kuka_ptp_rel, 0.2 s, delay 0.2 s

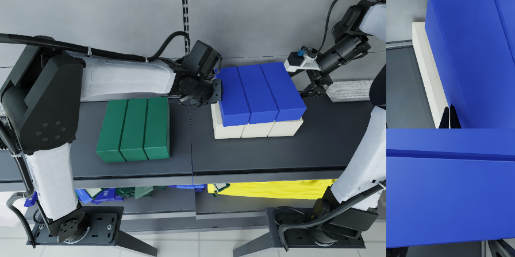R joints -14 120 108 -80 -29 -109, 403 -323 148, 9 49 -87, 99 5 13, 91. L joints -45 114 83 -17 1 -38, 376 -66 121, 47 -49 -73, -24 -87 42, 0. Camera -83 2 571, 59 1 -80, 1 -100 -1

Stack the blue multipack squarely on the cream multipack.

R: PTP_REL {A1 -0.15, A2 0.41, A3 0.20, A4 0.22, A5 0.10, A6 0.08}
R: GRIP(91.8)
L: PTP_REL {A1 0.01, A2 0.64, A3 0.25, A4 0.31, A5 -0.21, A6 0.04}
